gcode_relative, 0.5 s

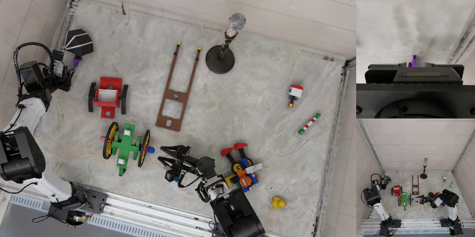R 235 43 74, 12 97 -19, -83 -1 -55, 42. L 459 476 40, 70 -9 -71, 11 99 -2, 28. Camera 236 -15 1139, 13 3 -99, 24 -97 0

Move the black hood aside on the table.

T1 G91 G1 X0.0 Y0.0 Z0.0 A0.0 B0.0 C0.0 S41.3
T2 G91 G1 X0.2 Y-0.2 Z0.2 A0.0 B-0.1 C0.2 S27.1
